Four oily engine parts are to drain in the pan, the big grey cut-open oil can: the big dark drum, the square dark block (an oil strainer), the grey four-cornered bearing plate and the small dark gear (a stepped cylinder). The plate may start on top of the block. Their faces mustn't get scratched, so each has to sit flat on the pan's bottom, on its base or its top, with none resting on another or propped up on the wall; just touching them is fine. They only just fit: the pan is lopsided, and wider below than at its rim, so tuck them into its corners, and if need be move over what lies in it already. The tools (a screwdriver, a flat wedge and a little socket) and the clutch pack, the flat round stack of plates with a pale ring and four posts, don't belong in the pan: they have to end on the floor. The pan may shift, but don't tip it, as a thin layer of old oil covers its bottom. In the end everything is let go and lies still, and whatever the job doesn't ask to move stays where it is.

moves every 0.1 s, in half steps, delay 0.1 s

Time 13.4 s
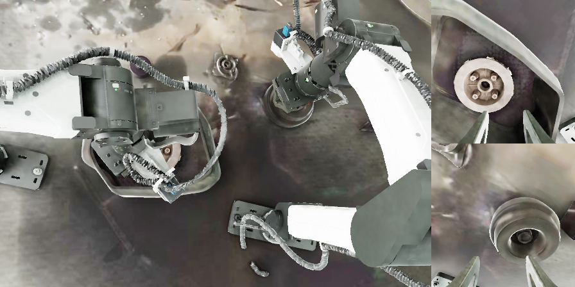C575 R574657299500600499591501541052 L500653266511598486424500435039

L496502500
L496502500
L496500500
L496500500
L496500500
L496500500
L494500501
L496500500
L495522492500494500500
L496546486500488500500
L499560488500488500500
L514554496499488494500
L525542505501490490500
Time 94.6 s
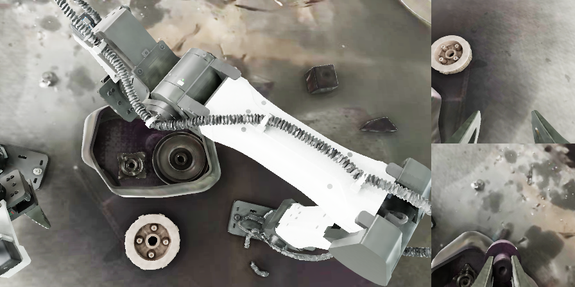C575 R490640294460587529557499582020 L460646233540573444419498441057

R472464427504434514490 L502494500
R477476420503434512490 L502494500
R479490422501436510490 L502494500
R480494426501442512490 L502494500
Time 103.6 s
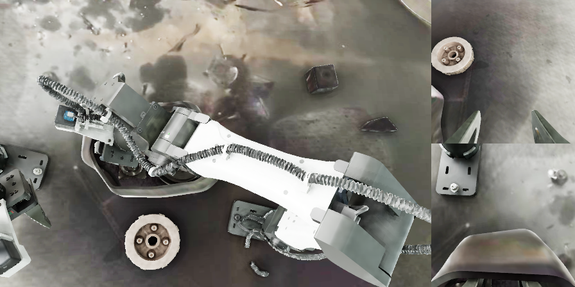C575 R482659277446583509517500598032 L460645233541572444420499441057

R529400491496506496500
R548414499493514495500
R575432508493520493500
R608464508486526483500
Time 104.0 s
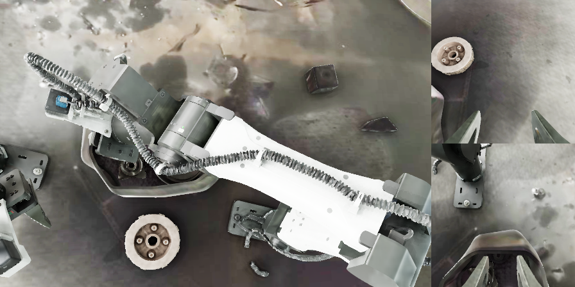C575 R484642280442580515524500597032 L460645233541572444420499441057

R594496498484520480500
R594510496484520480508
R600516499484520482508
R617516507486526481500
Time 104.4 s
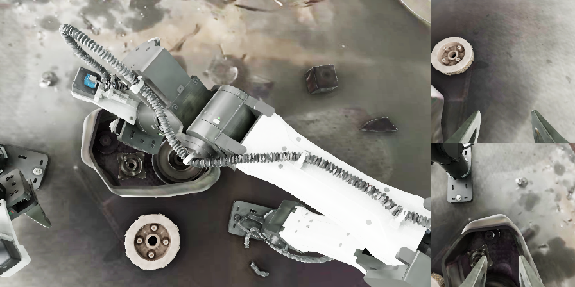C575 R493640284446582517533502594039 L460645233541572444420499441057

R600520497486520483500
R601532487484518480505
R605540486480518480505
R622542493479522478500
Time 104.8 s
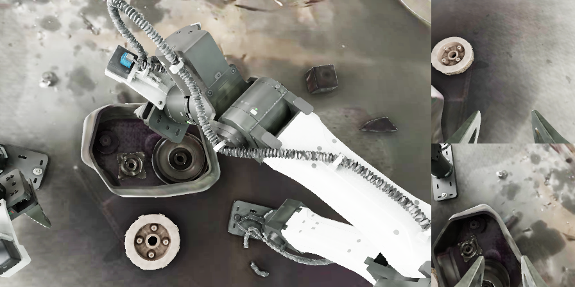C575 R504638289449583524545502589044 L460645233541572444420499441057

R601538485480516482500
R594536480480514482505
R596538477480512482505
R611538482478516482500
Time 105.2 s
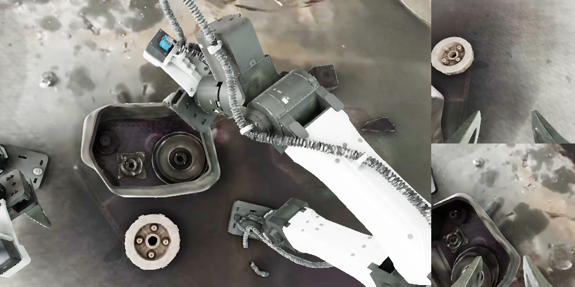C575 R516638295456585528557502582048 L460645233540572444420499441057

R589536472478510486500
R587534470478510486505
R587536468477510488505
R600536475475514489500
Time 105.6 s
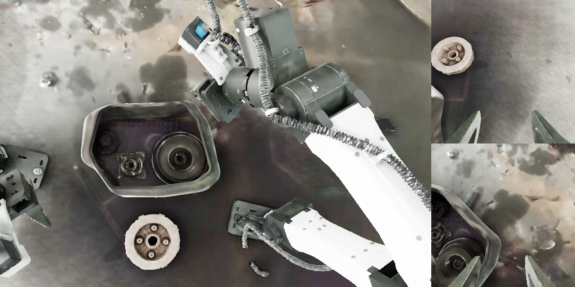C575 R532639300464587532568501573053 L460645233540572444420499441057

R577534465477508490500
R570532462477506492505
R572528464475508493505
R589528472475514493500
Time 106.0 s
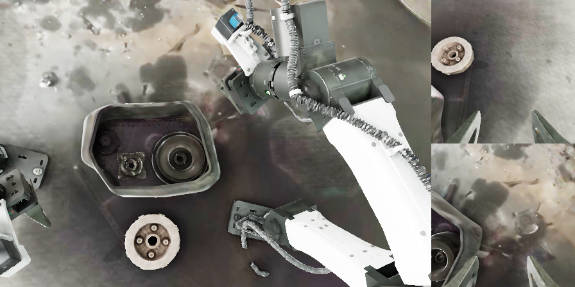C575 R544640303470589534576501565057 L460645233540572444420499441057

R567524468477508494500
R561522471477506496505
R562520477477508496505
R577520485475514497500
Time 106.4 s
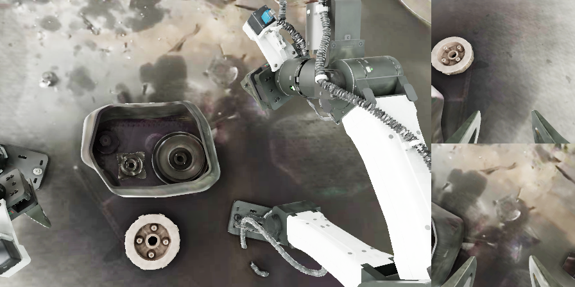C575 R555641305476591534582500558062 L460645233540572444420499441057

R556520478478508498500
R554520476478508498506
R558520478476510499506
R575518486476516499500
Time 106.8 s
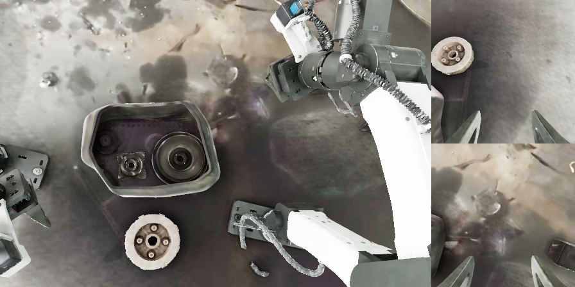C575 R568641310482592534588500547067 L460645233540572444420499441057

R556518480478510500500
R554520476478510500505
R556520478476512499505
R571520484476516499500
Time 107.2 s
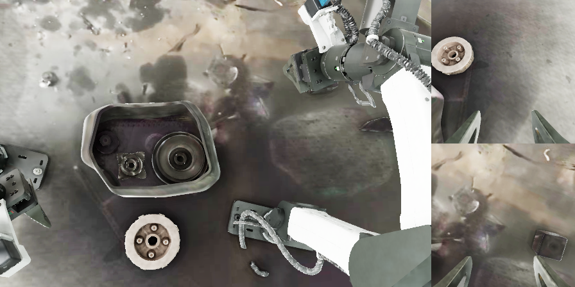C575 R579641314486593534593500538072 L460645233540572444420499441057

R554520478478512498500
R554524476476512499505
R558524478476514499505
R573526486476518499500
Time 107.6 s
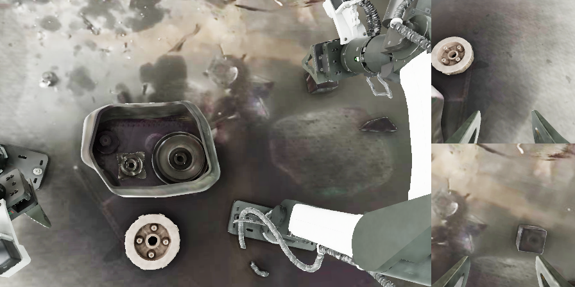C575 R588642317490594534596499530076 L460645233540572444420499441057

R552526476476512501500
R541540473476510501500
R533550472478506502500
R536556476478506502500
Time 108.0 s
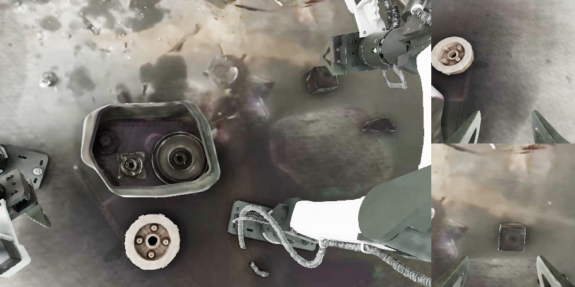C575 R598645319495595531598499521076 L460645233540572444420499441057

R528546477482504502500
R514544478486500502500
R504542479490496501500
R501548476488496503500
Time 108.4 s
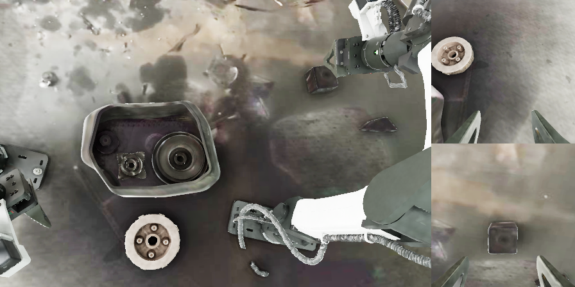C575 R603649321497595530598497518076 L460645233540572444420499441057

R498556468484496504500
R496560464483496506500
R494556462483496506500
R492554463483496506500
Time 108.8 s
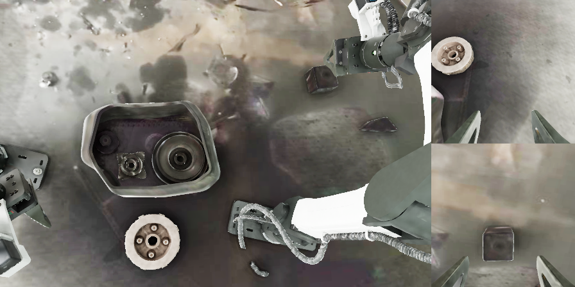C575 R604652322498595531598497518076 L460645233540572444420499441057

R490554461483496506500
R487554459483496506500
R487548459483496506500
R487542459483496506500
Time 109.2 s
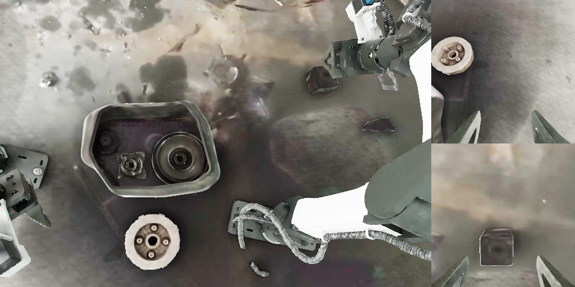C575 R604654322498595531598496518076 L460645233540572444420499441057

R490536461483496506500
R487538459481498506500
R487538457481498506500
R487538457481498506500
R487536457481498506500
R487536457481498508500
R487536457481498508500
R487536457481498508500
R487536457481498508500
R485536457481496508500
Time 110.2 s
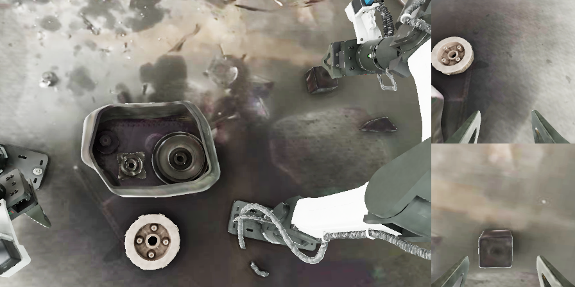C575 R604655322498595531598496518076 L460645233540572444420499441057

R485532459483496506500
R486522467487496506500
R489514473489498505500
R489512475489498505500
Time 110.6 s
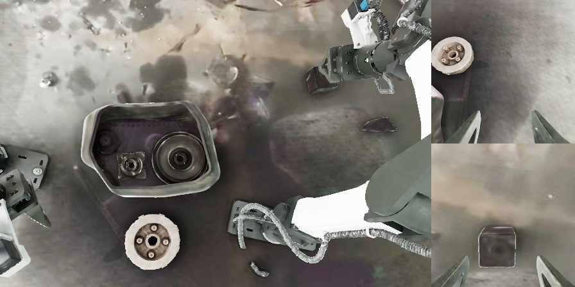C575 R604657320497596528598498519076 L460645233540572444420499441057

R489512475489498505500
R489512475490498505500
R489512477490498505500
R489512477490498505500
R489512475489498505500
R487512475489498505500
R487512475489498505500
R489512477490498505500
R489512477490498503500
R489512477490498503500
R489512475490498505500
R491538473486504504500
R493560473484510504500
R493560475486510504500
R494556481490510503500
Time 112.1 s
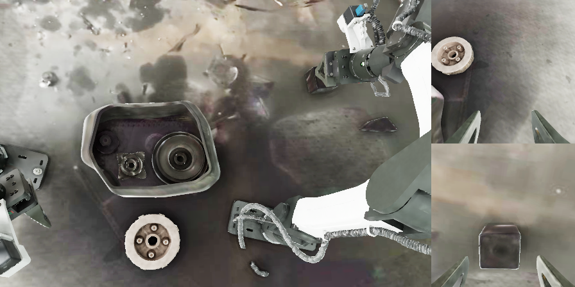C575 R603664317496597523599500516076 L460645233540572444420499441057

R493544489496506502500
R491538491
R491538491
R493534493
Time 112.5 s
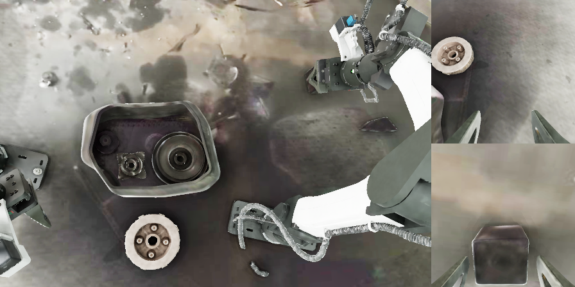C575 R603669316496597523599501515076 L460645233540572444420499441057

R493530493
R494510497
R496492500500502500500
R496488498
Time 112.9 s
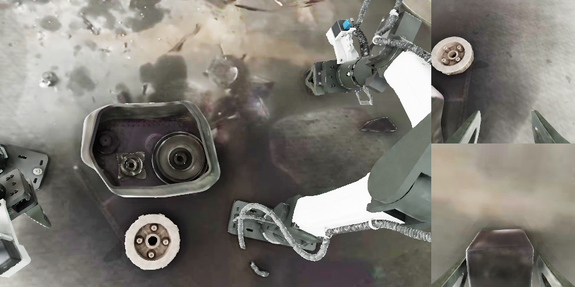C575 R603671316496597523599500515076 L460645233540572444420499441057

R496490498
R496490498
R496490498
R496490498
R496490498
R496490498
R498490498
R498490498
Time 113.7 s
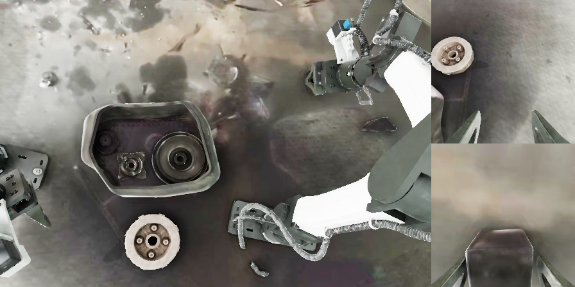C575 R603671316496597523599501514076 L460645233540572444420499441057

R500490500
R500490500
R498490500
R500490500
R500482500
R500474500
R500474502502498500460
R498478500502498500460
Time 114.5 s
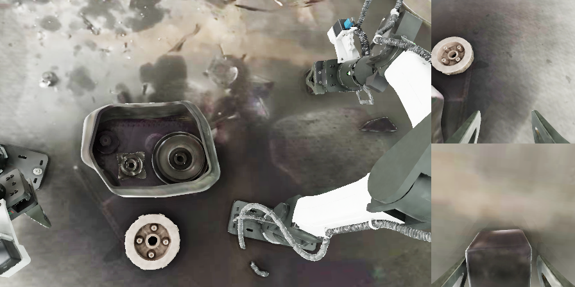C575 R603670317496597524599500514057 L460645233540572444420499441057

R498482496500498500460
R496482498500498500460
R498482498502498500460
R498482498502498500460
